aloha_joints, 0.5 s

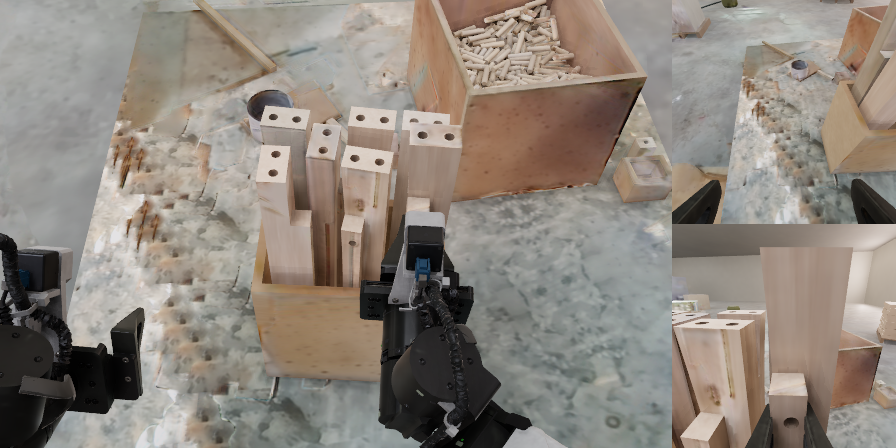R joints 55 84 50 46 54 -11, 340 -52 334, 99 1 13, 0 -100 2, 20. L joints -36 39 59 -51 -33 -17, 221 250 320, 91 0 -42, 0 -100 0, 91. Camera -71 -8 882, 60 5 -80, 9 -100 0
[-0.637, 0.673, 1.038, -0.891, -0.569, -0.299, 0.97, 0.956, 1.472, 0.878, 0.810, 0.940, -0.196, 0.21]

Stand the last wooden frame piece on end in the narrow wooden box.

[-0.637, 0.673, 1.038, -0.891, -0.569, -0.299, 0.97, 0.960, 1.581, 0.776, 1.024, 0.950, -0.198, 0.00]
